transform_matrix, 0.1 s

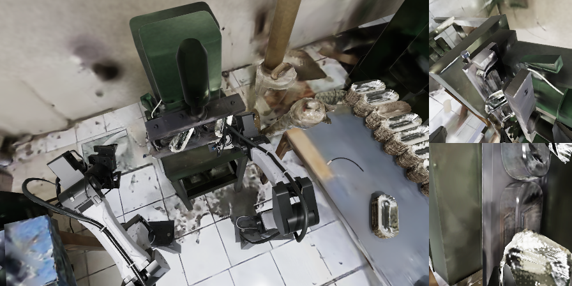R 349 -98 129, 54 44 -72, 72 21 66, 2. L 200 267 286, 75 -11 -65, 65 -8 76, 92. Camera -128 -48 984, 47 0 -88, -5 -100 -2
right matrix: -0.442 0.719 0.537 0.349 0.875 0.212 0.436 -0.098 0.199 0.662 -0.723 0.129; gripper: 0.002
left matrix: 0.138 0.650 0.748 0.200 0.990 -0.081 -0.112 0.267 -0.013 0.756 -0.654 0.286; gripper: 0.092

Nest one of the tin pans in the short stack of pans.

right matrix: -0.436 0.730 0.526 0.347 0.874 0.204 0.441 -0.098 0.215 0.652 -0.727 0.127; gripper: 0.000
left matrix: 0.138 0.650 0.748 0.200 0.990 -0.080 -0.113 0.267 -0.013 0.756 -0.655 0.286
